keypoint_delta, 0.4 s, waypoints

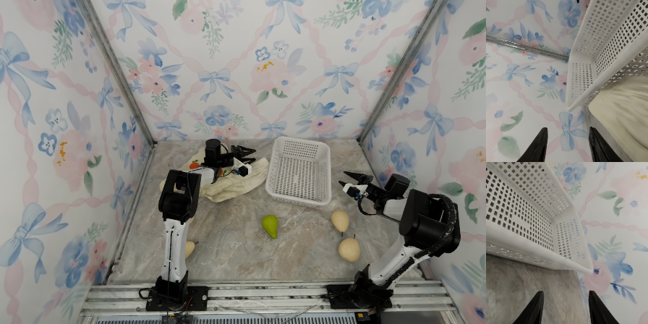R 420 745 526, -66 17 73, 25 -86 43, 43. L 37 714 627, 95 9 29, 0 96 -28, 42. Camera 865, -1 77 64, 100 1 0

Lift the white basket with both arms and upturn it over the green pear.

R501531543485471497449463443 L546548527509485471512489434
